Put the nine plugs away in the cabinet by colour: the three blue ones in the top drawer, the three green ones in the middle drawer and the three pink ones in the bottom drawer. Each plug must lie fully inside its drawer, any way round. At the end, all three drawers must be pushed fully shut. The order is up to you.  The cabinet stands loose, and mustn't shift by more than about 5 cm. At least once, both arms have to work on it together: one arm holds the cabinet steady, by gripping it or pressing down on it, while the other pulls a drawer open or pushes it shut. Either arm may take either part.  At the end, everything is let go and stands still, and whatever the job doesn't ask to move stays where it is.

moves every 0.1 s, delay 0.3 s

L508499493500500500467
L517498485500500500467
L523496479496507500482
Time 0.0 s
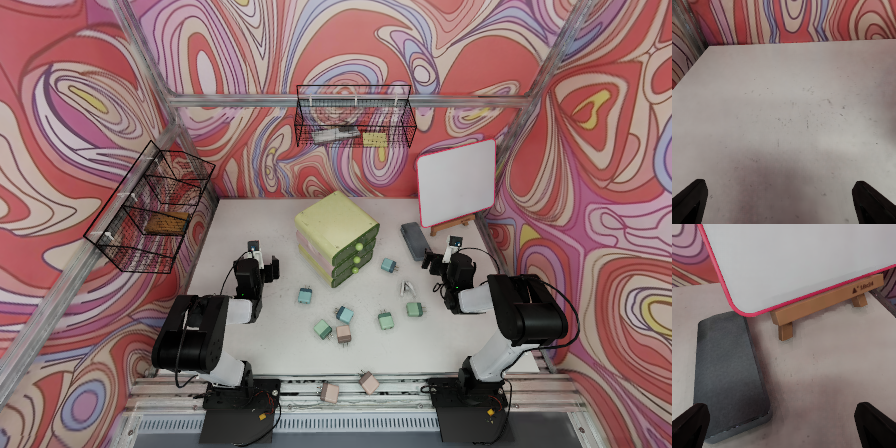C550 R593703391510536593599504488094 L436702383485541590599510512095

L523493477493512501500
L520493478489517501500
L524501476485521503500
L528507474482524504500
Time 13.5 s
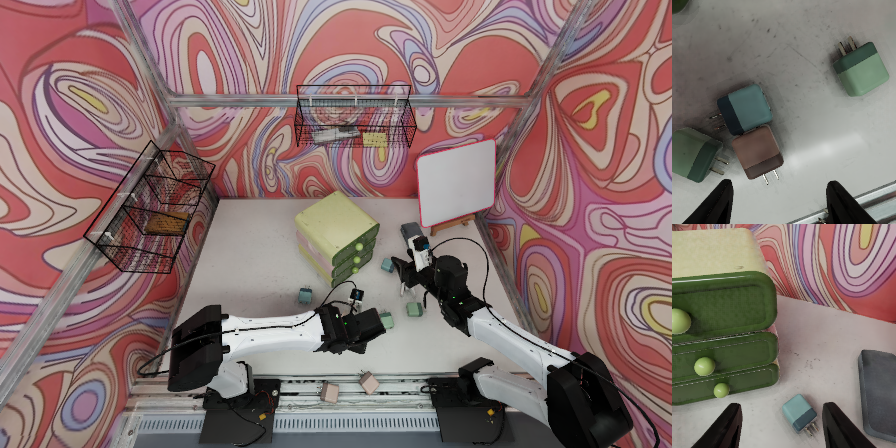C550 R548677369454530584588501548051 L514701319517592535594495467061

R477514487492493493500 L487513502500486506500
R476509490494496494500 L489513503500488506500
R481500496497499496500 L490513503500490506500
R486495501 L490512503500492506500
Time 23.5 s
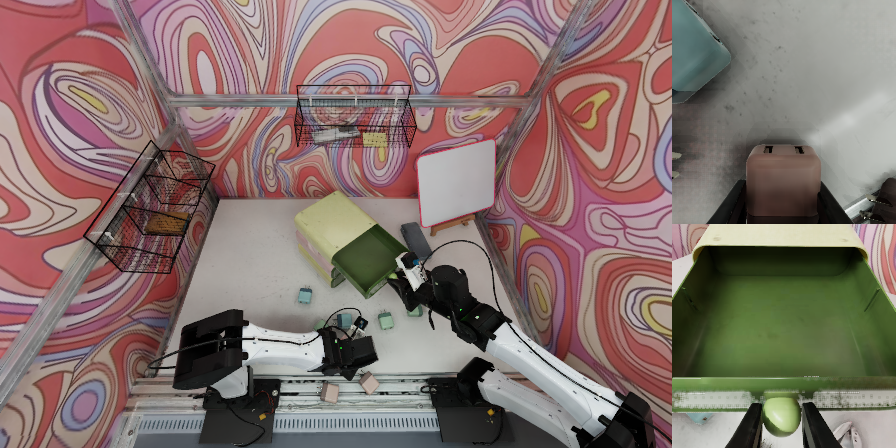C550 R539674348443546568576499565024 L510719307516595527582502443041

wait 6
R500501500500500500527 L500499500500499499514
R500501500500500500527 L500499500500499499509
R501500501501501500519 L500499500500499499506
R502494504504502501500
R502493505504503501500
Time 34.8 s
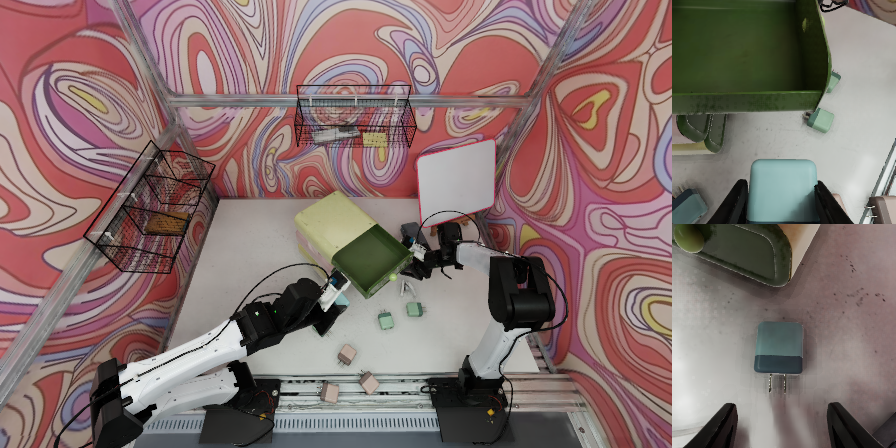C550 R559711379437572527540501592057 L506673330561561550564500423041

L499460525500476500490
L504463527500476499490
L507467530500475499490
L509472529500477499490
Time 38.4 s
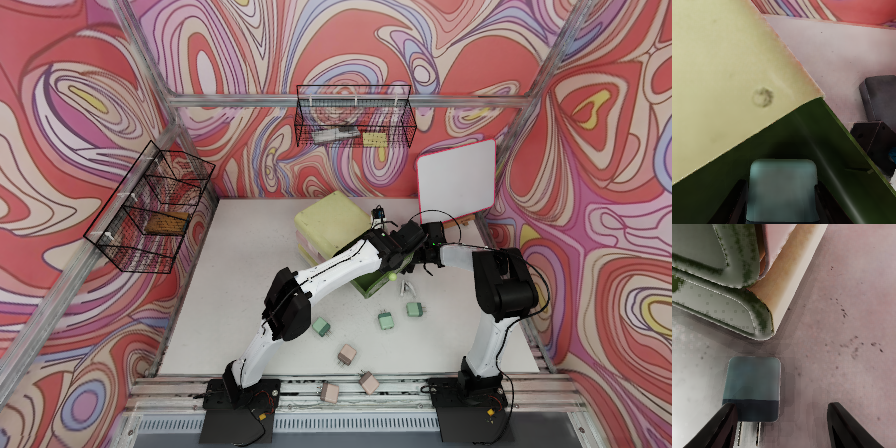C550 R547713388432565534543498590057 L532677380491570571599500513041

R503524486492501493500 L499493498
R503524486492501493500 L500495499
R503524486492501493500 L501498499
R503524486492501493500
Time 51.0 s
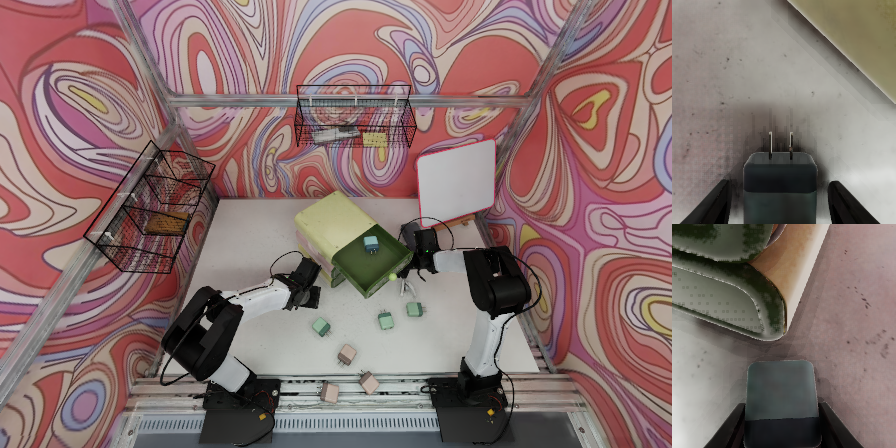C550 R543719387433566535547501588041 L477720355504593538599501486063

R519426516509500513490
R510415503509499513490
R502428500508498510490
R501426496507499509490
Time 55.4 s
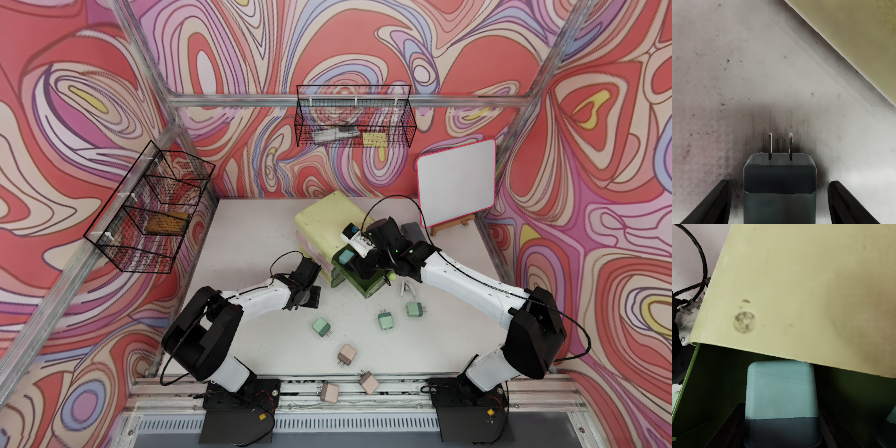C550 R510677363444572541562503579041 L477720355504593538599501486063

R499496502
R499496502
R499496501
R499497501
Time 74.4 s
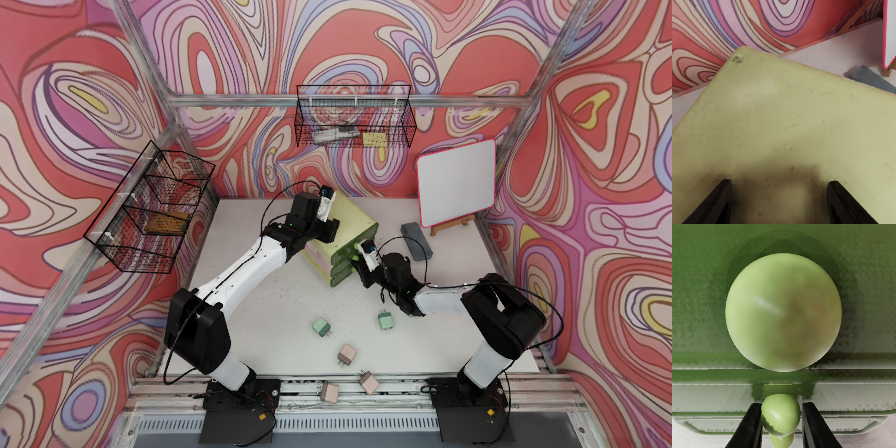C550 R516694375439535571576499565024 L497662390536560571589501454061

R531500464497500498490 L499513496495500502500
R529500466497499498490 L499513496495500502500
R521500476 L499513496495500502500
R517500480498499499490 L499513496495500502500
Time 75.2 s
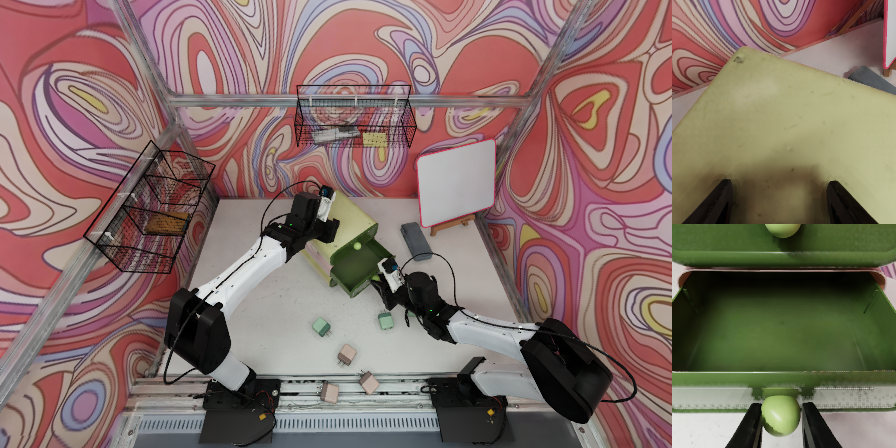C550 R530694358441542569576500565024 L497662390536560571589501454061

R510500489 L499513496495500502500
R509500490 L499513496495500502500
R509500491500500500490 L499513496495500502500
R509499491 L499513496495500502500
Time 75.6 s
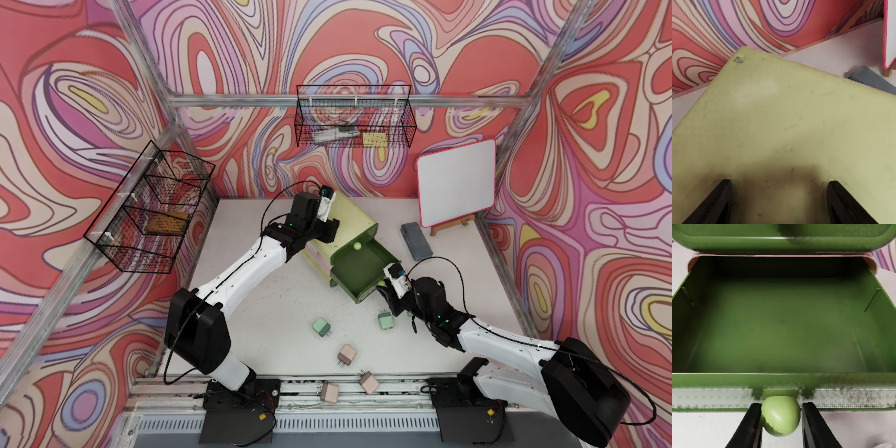C550 R534694353442544568576500565024 L497662390536560571589501454061

R508499491 L499513496495500502500
R507499494 L499513496495500502500
R504499496 L499513496495500502500
R503499498 L499513496495500502500
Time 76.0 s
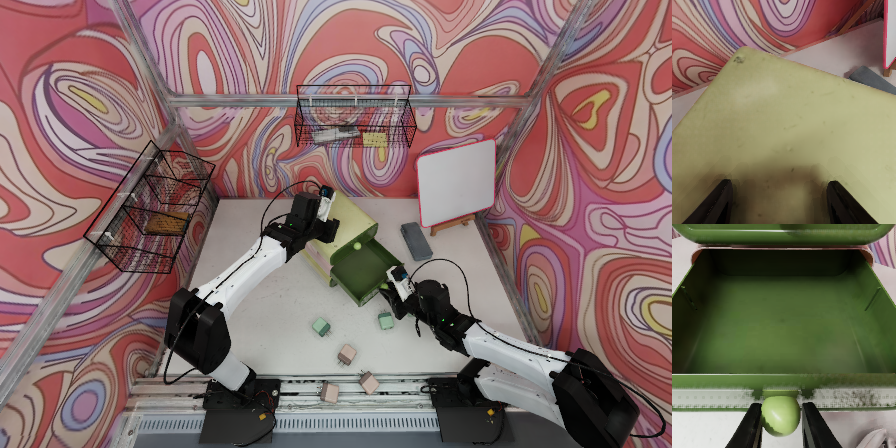C550 R536694350442545568576500565024 L497662390536560571589501454061

R503499498 L499513496495500502500
R503499498 L499513496495500502500
R503499498 L499513496495500502500
R502499499 L499513496495500502500
L499513496495500502500
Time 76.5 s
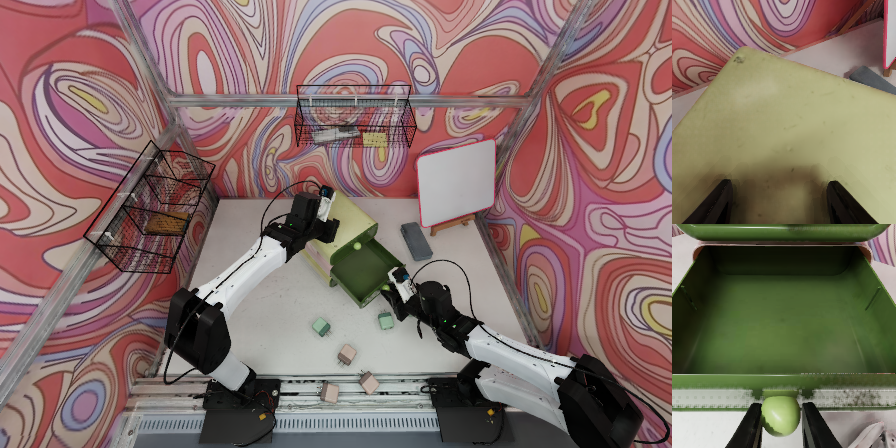C550 R537694349442545568576500565024 L497662390536560571589501454061

L499513496495500502500
L499513496495500502500
L499513496495500502500
L499513496495500502500
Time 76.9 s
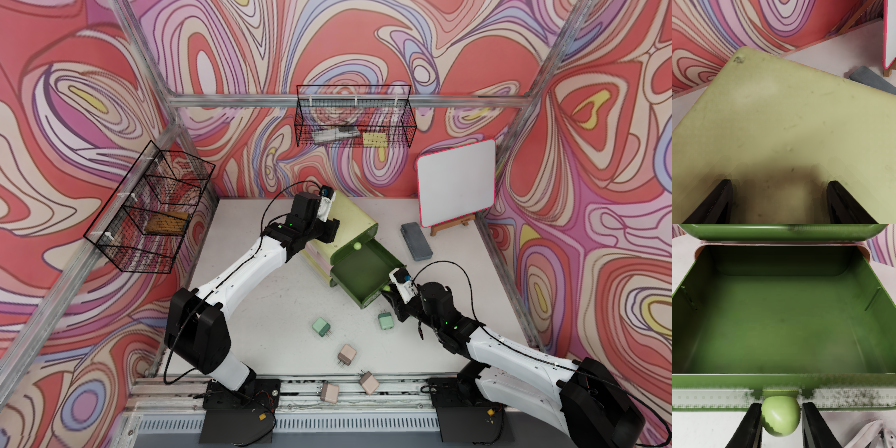C550 R538694349442545568576500565024 L497662390536560571589501454061

L498513496495500502500
R500499500500500500527 L498513496495500502500
R500499500500500500527 L498513496495500502500
R500501500500500500519 L499513496495500502500
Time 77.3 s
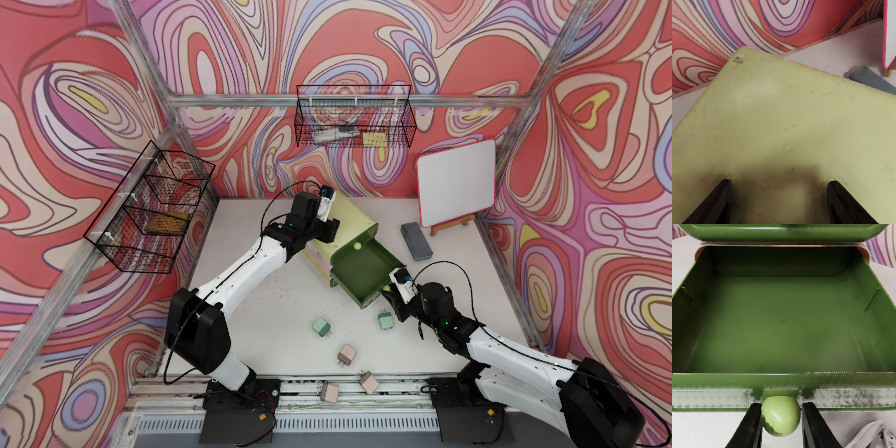C550 R538694349442544568576500565024 L497662390536560571589501454061

R500506498 L499513496495500502500
R500508498497499498500 L498513496495500502500
R500508498497499498500 L499513496495500502500
R500508498497499498500 L499503496495500502500
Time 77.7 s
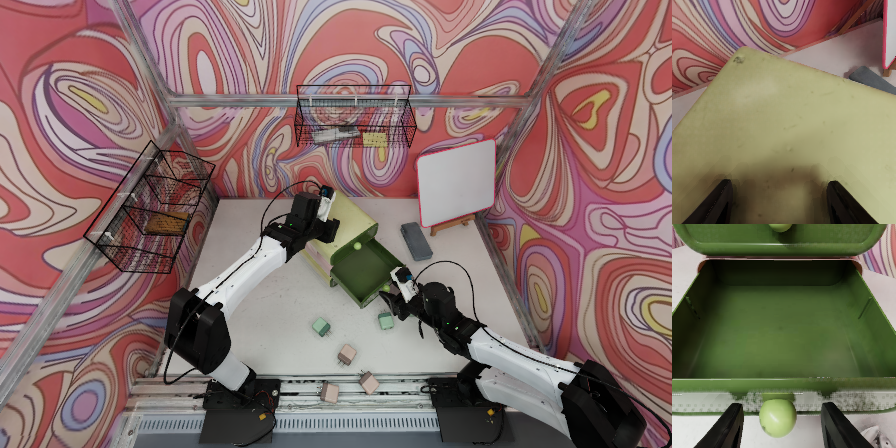C550 R538692349441541570576499565049 L497662390536560571589501454061

R500506498 L499493496495500502500
R500504498 L499480496496500502500
R501503498 L498469496497500501500
R501503499 L495461486498495501500
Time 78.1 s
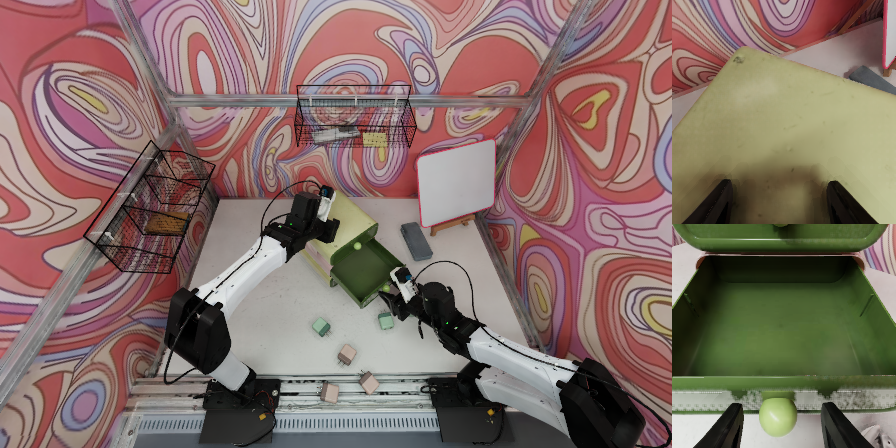C550 R538693349441542569576500565049 L497662390536560571589501454061

L493452479499489500500
L496453469501484499500
L499455461503480498500
L497459464505481497500
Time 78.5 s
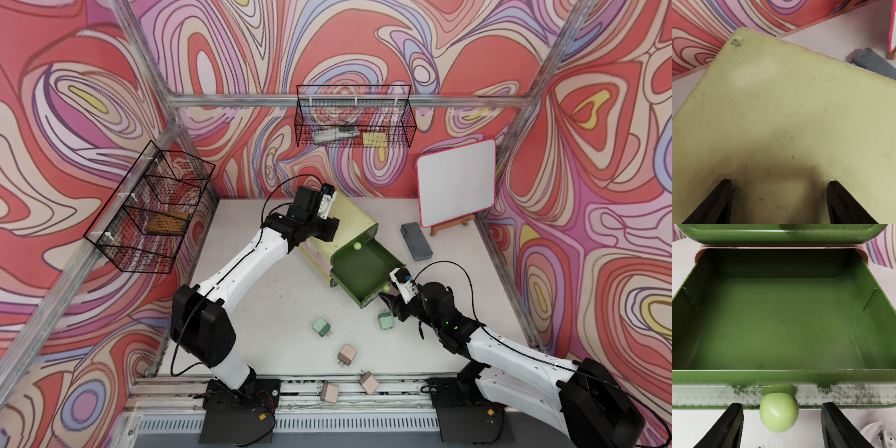C550 R538694349441544568576500565049 L496662388531570564590501456061

R505496495499495498500 L494460465507479496500
R510493490497490496500 L492462465507476496500
R510491488497489496500 L493464471508478495500
R509490484495484495500 L495471469507477495500
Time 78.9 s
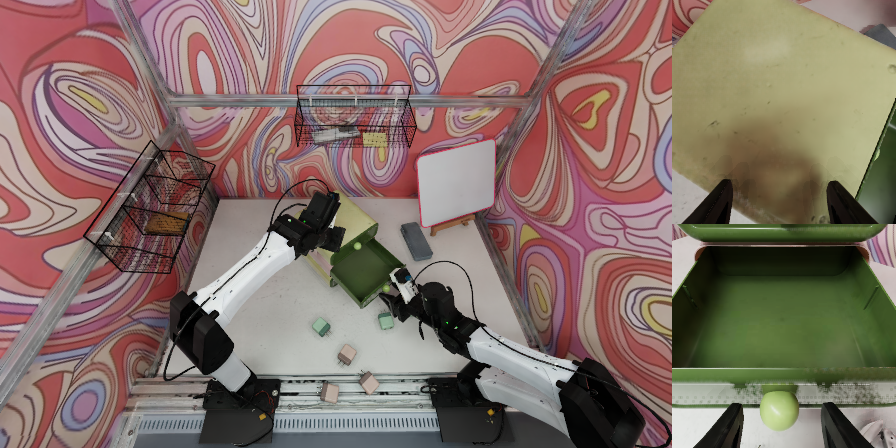C550 R538694349441544568576500565049 L498662377520577560594503465061

R511497480493480493500 L493476470507476494500
R511500480493481493500 L493476476508478493500
R510505479492479492500 L494483476506477492500
R510510480492477491500 L494491476505476492500
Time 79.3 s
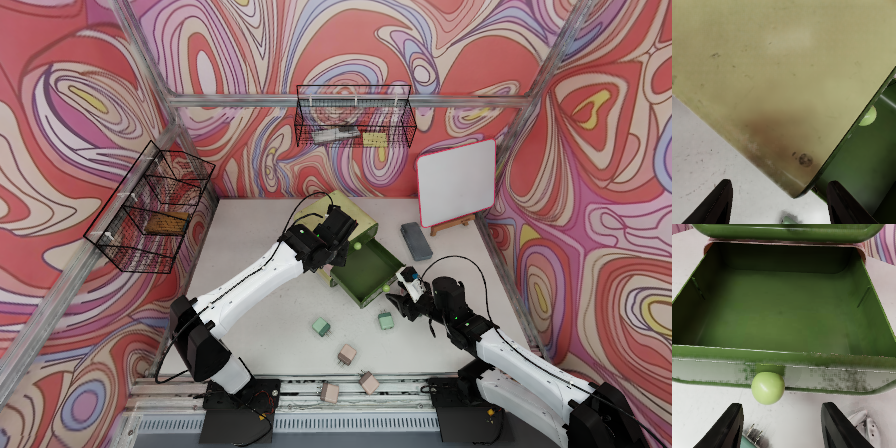C550 R542692347438547563571499570049 L498663365506580559598507481061

R509510483493479492500 L495493480505478493500
R508513486493479491500 L497503480503478494500
R507515487493477490500 L497510480501477494500
R505511490494480492500 L498508484502480494500
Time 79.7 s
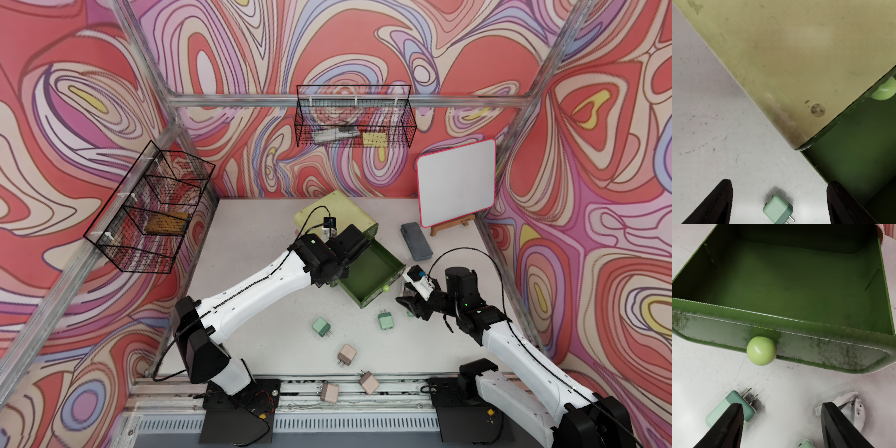C550 R549692345435556551561500579049 L496665356494582557600507500061

R509511492495481490500 L499510483502480493500
R510511490495480489500 L500513483501478492500
R509509491495483490500 L501509486502481492500
R511510490495483489500 L503514485500481492500
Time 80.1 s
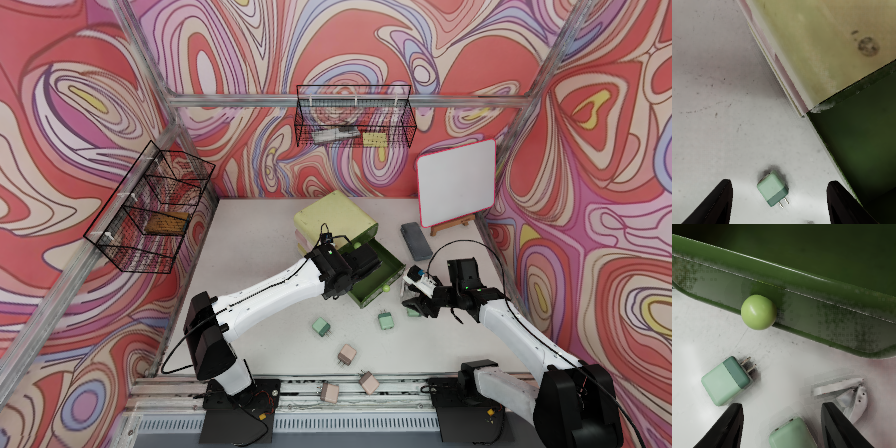C550 R553698344434568533546501589049 L495674347482585549597508521061

R514512489495483486500 L504517483499480490500
R514511491495486487500 L505513485499483491500
R516511491494486485500 L507517483498482490500
R519511489494485484500 L508520483498481489500
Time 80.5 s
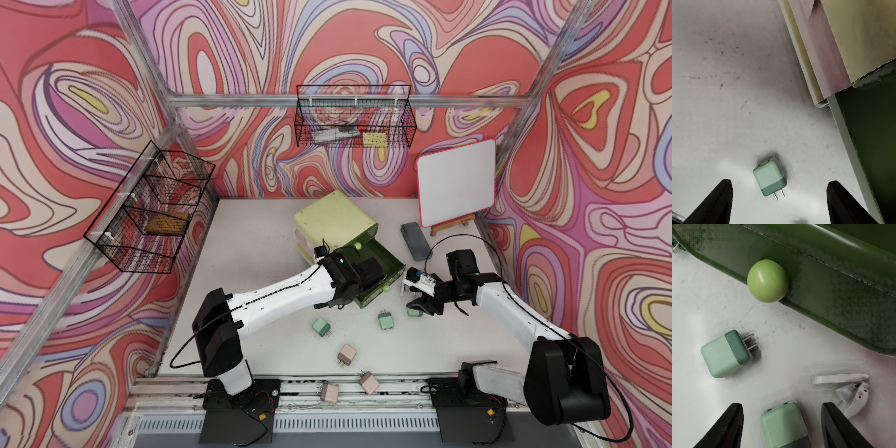C550 R557701344438575520531500595049 L493682342474587542592508539061

R517509490494488486500 L508516485499484489500
R518511489494487484500 L510519485499483488500
R518512488494487483500 L513519486500483486500
R515511489495488484500 L514517488500484487500
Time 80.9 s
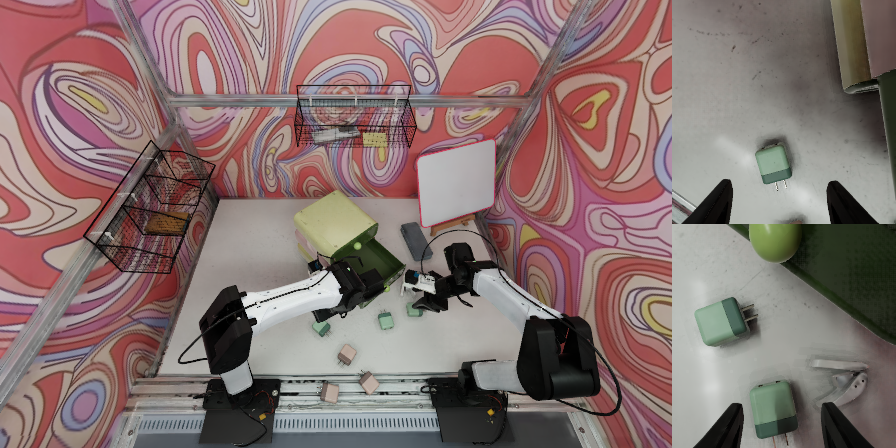C550 R561703344446584511518498598049 L492692336469590531584510554061

R512510490495490487500 L515516491501489489500
R508509490495492489500 L516512495503494490500
R506508491495493491500 L515510496504497491500
R504507492496494492500 L515507498505498492500
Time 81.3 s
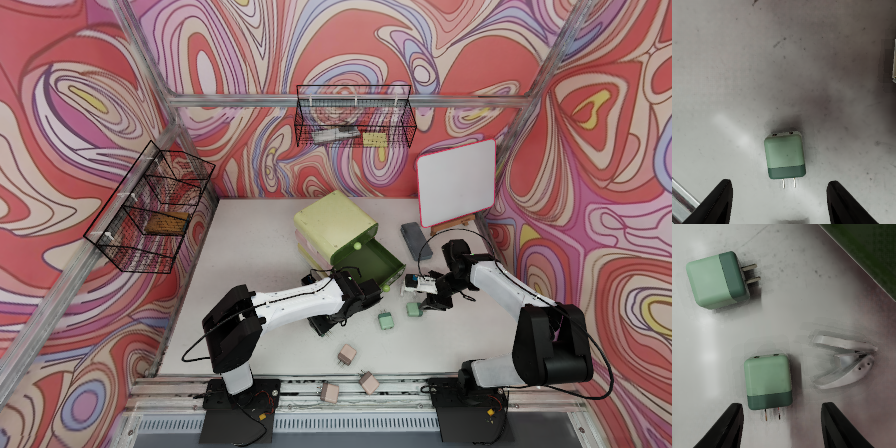C550 R566707344458591505508498600049 L490701331469593521574510567061

R503505492496495493500 L516504500505499492500
R503504492496496494500 L515502501505499492500
R503504493496497495500 L514500501505500493500
R502504493496497496500 L514499502504500493500
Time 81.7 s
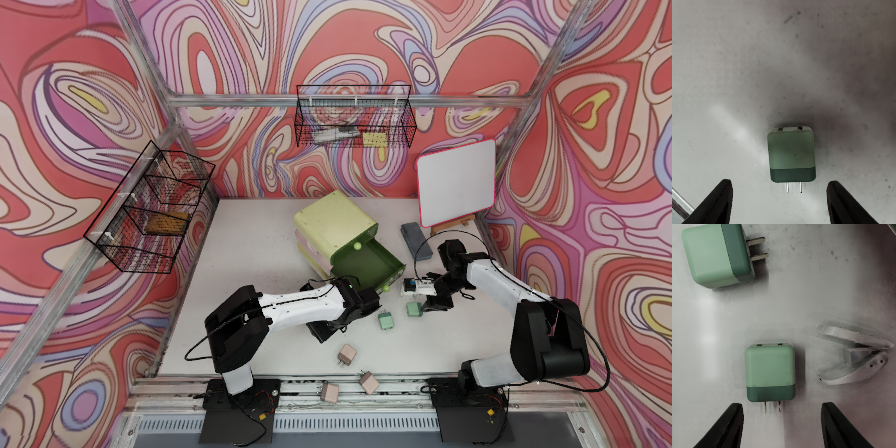C550 R568709344465594503502498600049 L490708328470593519571509570061

R502504493496497496500 L514499502504500493500
R501503494496496496500 L514499502504500493500
R501502494497497497500 L513497502504500494500
R500501494497497498500 L513494503504501494500
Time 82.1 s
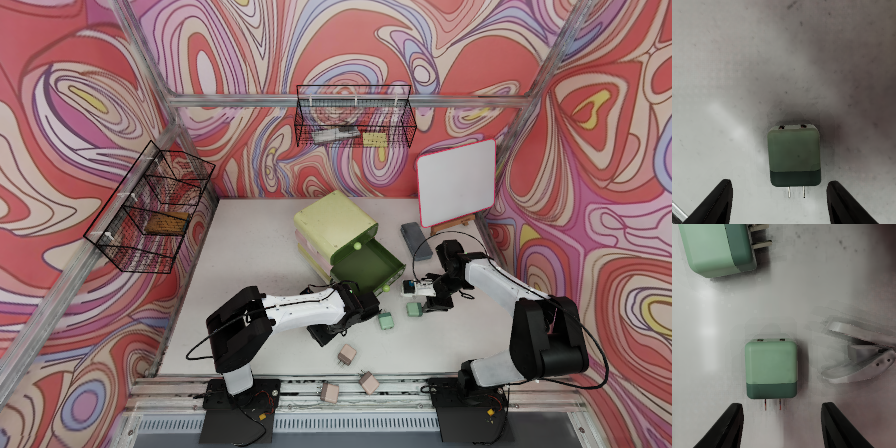C550 R569710343468595502500498600049 L491711326471594519570508570061

R500500494497498498500 L513492504504501494500
R500500494497498498500 L513491504504501494500
R500500494497499499500 L512490504504501495500
R500500493496499499500 L512490504504501495500
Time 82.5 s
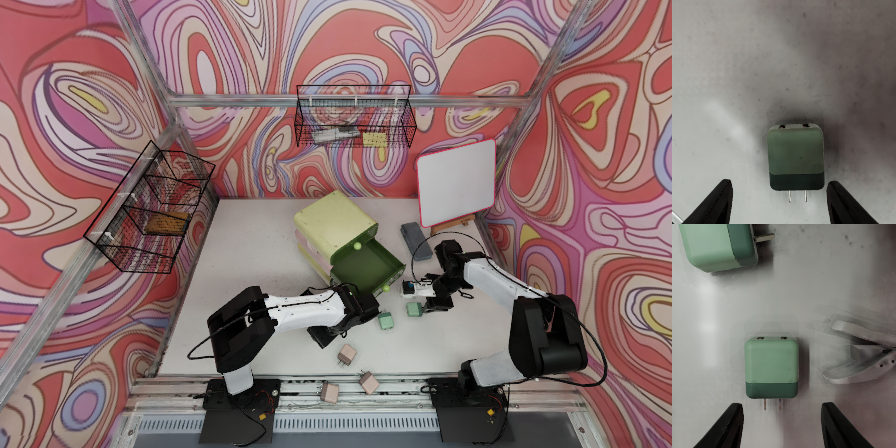C550 R569711343470595501498499600049 L491713326471594519570508571061

R500501494497499499500 L511490504504501495500
R500501495 L510490505504500495500
R500500497 L508491505504500496500
L505492504503500497500
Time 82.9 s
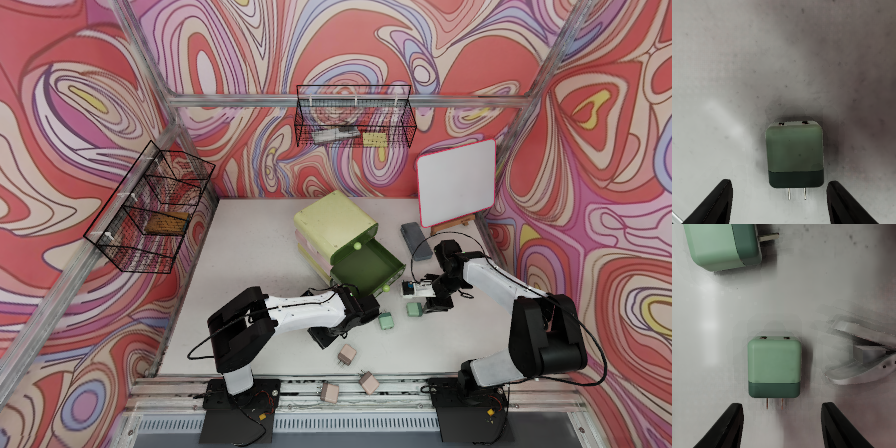C550 R569711343471596499497500600049 L492713326472594519571507571061

L502494503
L500497502
hold
hold
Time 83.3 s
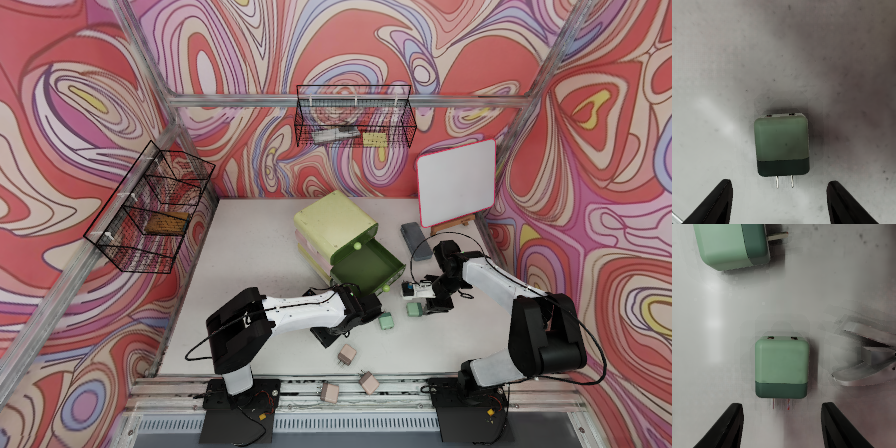C550 R569711342472596498496501600049 L494711326475595521571503571061

hold
hold
R496506500500502500500 L494505505500497500500
R492511500 L490510508500494500500
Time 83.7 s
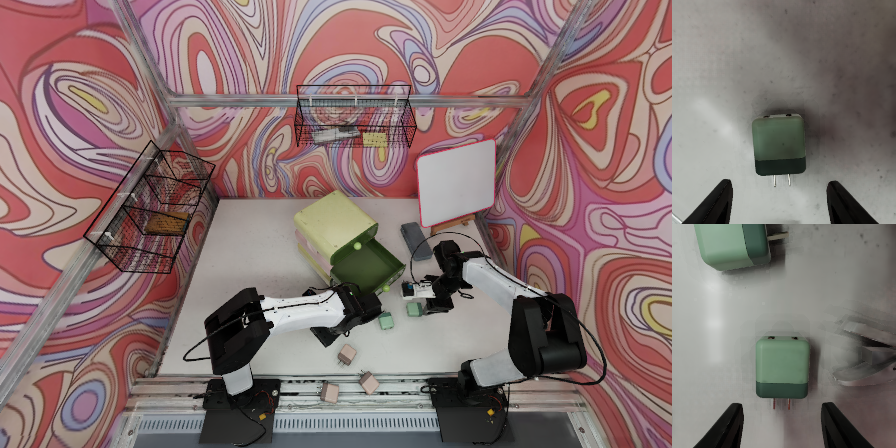C550 R569711342472596498496501600049 L494710327476594522571501571061

R491514500500503500500 L488512509500493500500
R494518498499504500500 L487516507499494501500
R498518499499504500500 L490517504499497502500
R499517500500504500500 L493518501
R499515500500503500500 L493518500
R499514500 L492519500499498503500
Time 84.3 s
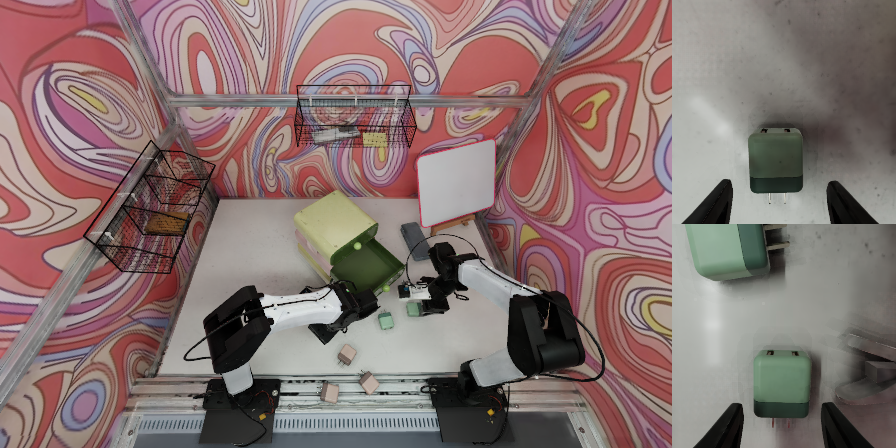C550 R566714341472596498496501600049 L492712329476595522567500574061

R499514500 L492520501498498503500
R499515499 L491521501498498503500
R500513498 L491519500498498503500
R500509498 L492515499498499504500
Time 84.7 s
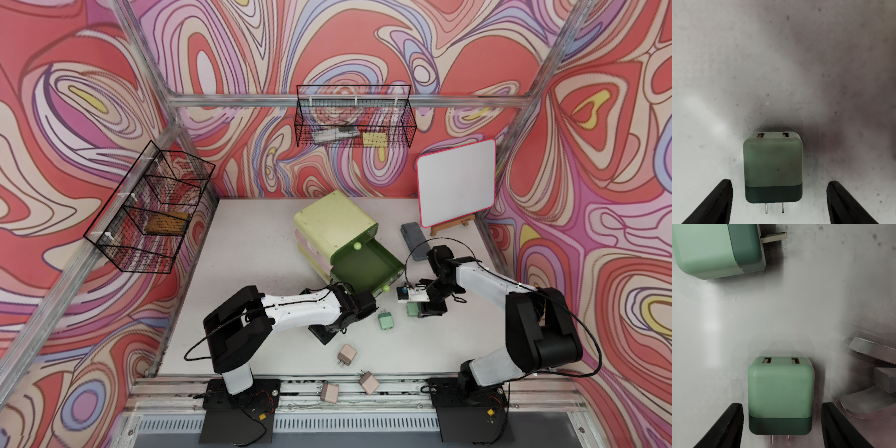C550 R566717342472596499497501600049 L492714330477595523567498574061

R500506498 L493513499498499504500
R500506498 L492512499497499504500
R500506497 L492511498497499504500
R501506497 L492510498497499504500
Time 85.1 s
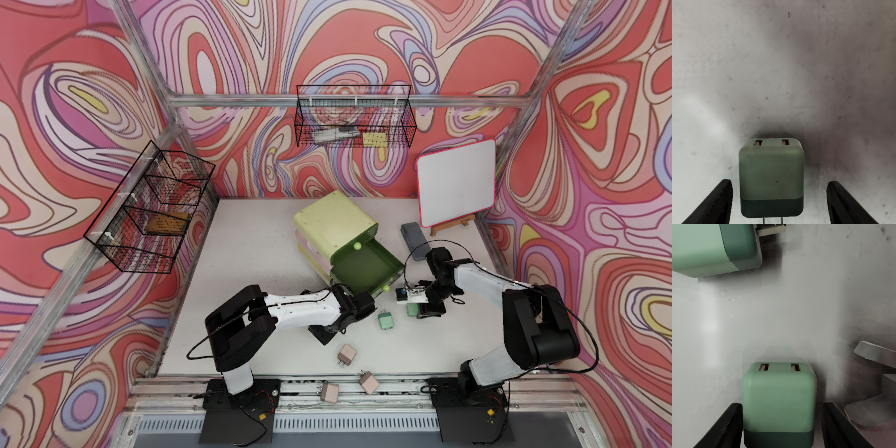C550 R566719342472596499497500600049 L492717330477595523566498575061

R501505497 L493509498498499503500
R500503498 L495506498
L497503499
hold
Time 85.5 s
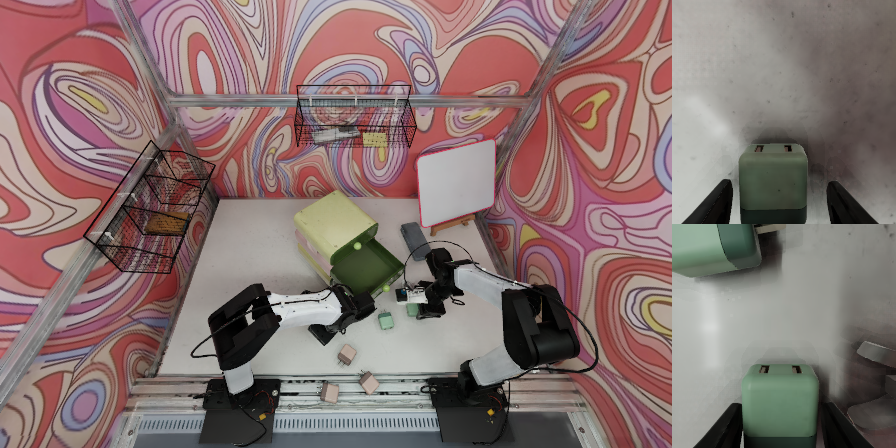C550 R566720342472596499498501600049 L491718330475594522566500575061

hold
hold
hold
R500500500500500500479
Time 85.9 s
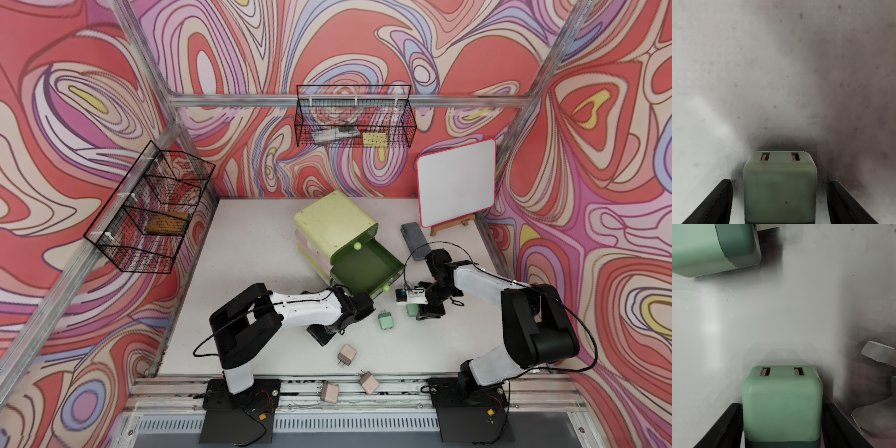C550 R566720341472596499499501600049 L490719330474594521566501575061

R500500500500500500479
R500500500500500500488
R500499500500500500489
R500499500500500500489
hold
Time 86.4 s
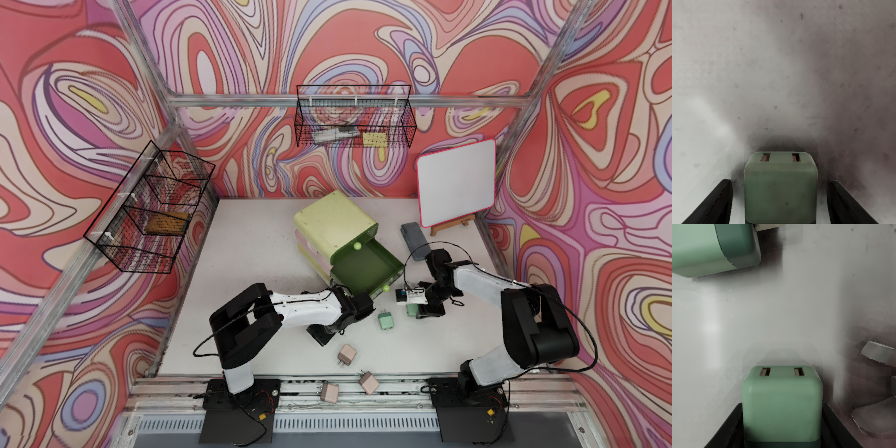C550 R566720341472596499499501600041 L490719330474594521566501576061

R501488499
R502477498
R498456491500499501490
R492438489501497502490
R483429480501493504490
R477430469498490505490
R471436463495489505490
R467439463493489505490
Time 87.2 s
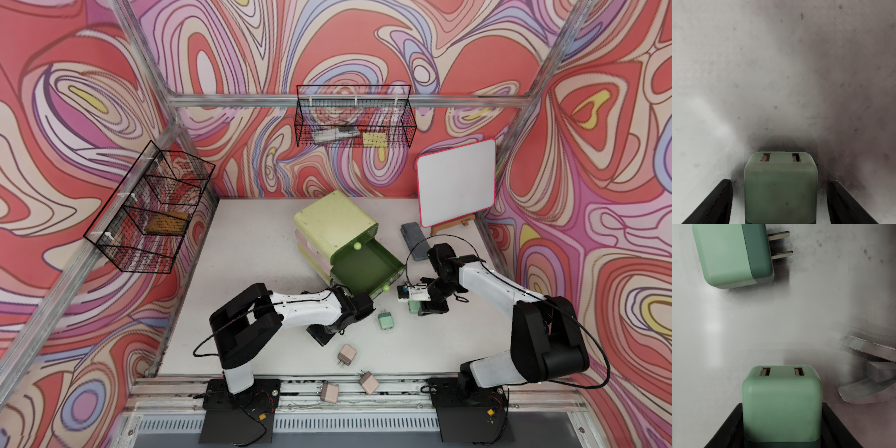C550 R565709340471596500497499600041 L490719330474594521566501576061

R460444476494490505490
R456447488494491504490
R458461503495493502490
R462473513495494500490
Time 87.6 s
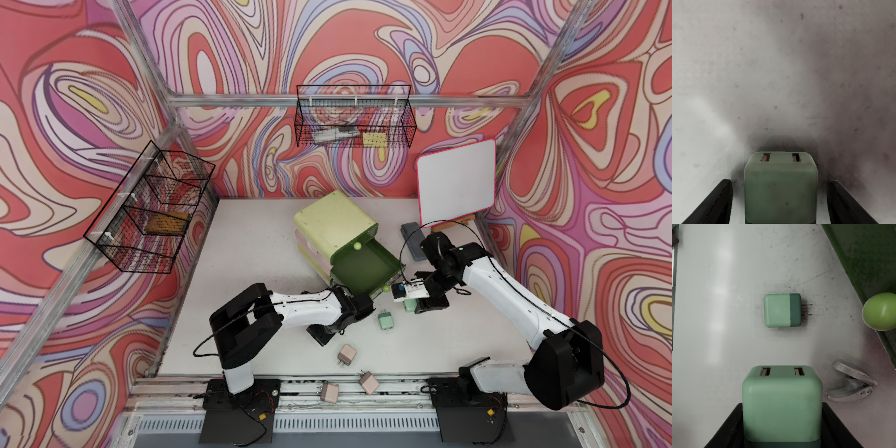C550 R557692334469595497484498599041 L490719330474594521566501576061

R467481518496495499490
R478485512497497500490
R478487516499496499490
R478489519499495498490
